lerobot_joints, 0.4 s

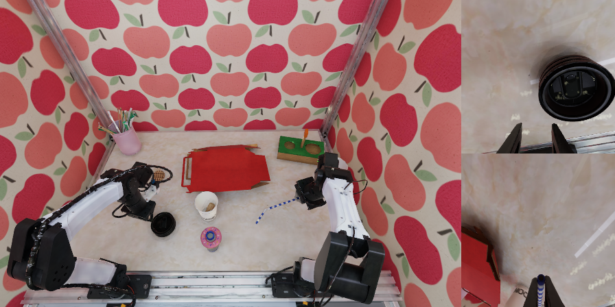R joints -15 74 57 -60 -17 57, 260 -321 129, 29 23 -93, -89 -30 -35, 6. L joints -15 80 56 -67 2 2, 210 243 88, -2 -1 -100, -31 -95 2, 29. Camera -139 -82 861, 65 1 -76, -1 -100 -2
{"right_j1.pos": -14.5, "right_j2.pos": 73.9, "right_j3.pos": 57.5, "right_j4.pos": -59.7, "right_j5.pos": -17.2, "right_j6.pos": 57.3, "right_grip.pos": 7, "left_j1.pos": -14.9, "left_j2.pos": 80.1, "left_j3.pos": 55.7, "left_j4.pos": -66.5, "left_j5.pos": 1.8, "left_j6.pos": 2.2, "left_grip.pos": 31}

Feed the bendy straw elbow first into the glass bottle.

{"right_j1.pos": -4.4, "right_j2.pos": 61.3, "right_j3.pos": 56.1, "right_j4.pos": -58.2, "right_j5.pos": -18.3, "right_j6.pos": 49.4, "right_grip.pos": 0, "left_j1.pos": -15.6, "left_j2.pos": 80.2, "left_j3.pos": 55.7, "left_j4.pos": -65.3, "left_j5.pos": 1.0, "left_j6.pos": 1.5, "left_grip.pos": 31}
